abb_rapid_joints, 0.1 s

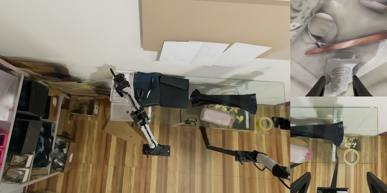R joints -13 76 98 -85 -7 -12, 268 -392 317, 47 2 -88, 2 -100 -1, 94. L joints 32 148 134 -70 -7 -12, 432 641 24, 1 16 -99, 70 -71 -10, 45. Camera 124 442 1499, 19 2 -98, 7 -100 0
T_ROB_R: MoveAbsJ [-13.2,76.1,97.7,-84.7,-7.1,-12.4], vmax, fine, tool0;
T_ROB_R: g_MoveTo 94.0;
T_ROB_L: MoveAbsJ [31.7,148.3,133.9,-70.1,-7.0,-12.4], vmax, fine, tool0;
T_ROB_L: g_MoveTo 45.0;

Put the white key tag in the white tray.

T_ROB_L: g_MoveTo 58.1;
